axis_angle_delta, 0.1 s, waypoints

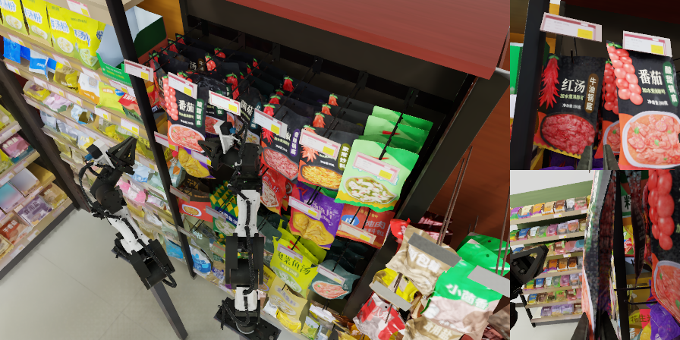R 284 102 1448, -3 99 12, 99 5 -14, 9. L 165 275 1466, 86 -8 50, -14 -99 8, 9. Camera -302 -446 2273, 54 33 -77, 52 -85 0

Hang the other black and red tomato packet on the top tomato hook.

right position: 0.4 -0.4 -0.2; rotation: -0.20 0.61 -0.77 0.6; gripper: 0.0
left position: 0.0 0.1 0.0; rotation: 0.24 -0.70 0.67 0.7; gripper: 1.0
